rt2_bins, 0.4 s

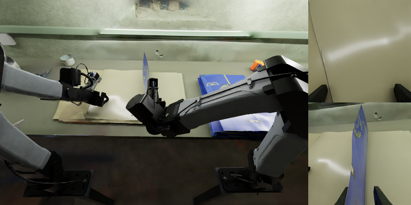R 275 25 123, 92 13 -37, 9 -99 -12, 35. L 380 281 32, 62 -26 -74, -37 -93 2, 92. Camera -105 11 536, 66 -2 -75, -2 -100 1

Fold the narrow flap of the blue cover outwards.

0 126 114 121 168 150 137 158 128 128 128 128 127 128 1
